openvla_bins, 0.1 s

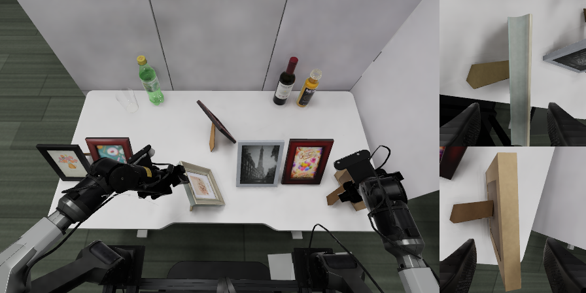R 394 102 645, 38 6 92, 83 -46 -31, 54. L -122 107 665, 45 25 86, 81 -53 -27, 54. Camera 848, -1 -44 -90

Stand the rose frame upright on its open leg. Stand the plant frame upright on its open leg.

128 129 128 126 128 128 145 128 128 128 128 128 128 144
